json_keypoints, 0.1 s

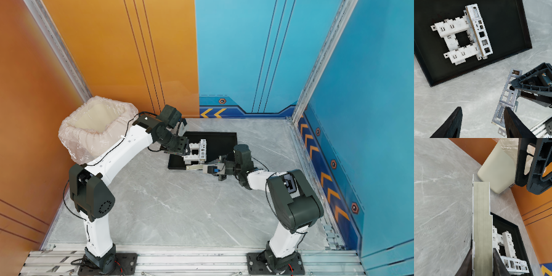R 345 -50 121, 27 91 -31, 78 -2 62, 21. L 374 41 191, 23 -36 -90, -35 -90 27, 50. Camera -122 -57 871, 64 0 -77, 0 -100 0
{"right": {"points": [312.9, -159.1, 157.5, 329.1, -49.0, 108.1, 361.4, -50.0, 133.6]}, "left": {"points": [347.0, 84.5, 299.7, 361.9, 9.6, 200.7, 386.3, 72.2, 181.7]}}

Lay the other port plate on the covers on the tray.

{"right": {"points": [323.7, -148.2, 167.6, 336.6, -35.1, 126.7, 357.8, -33.6, 149.2]}, "left": {"points": [337.8, 90.4, 303.3, 339.0, 7.8, 209.5, 368.3, 66.4, 184.5]}}
